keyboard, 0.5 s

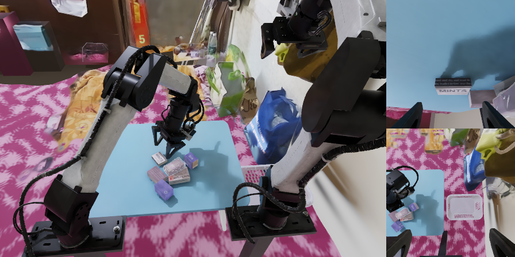R 234 239 558, -4 87 50, 100 -1 9, 94. L -83 604 559, -33 91 -25, 60 0 -80, 73. Camera 649, 3 67 74, 100 -4 0

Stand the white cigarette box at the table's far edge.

L> a5 f15 s6 x1
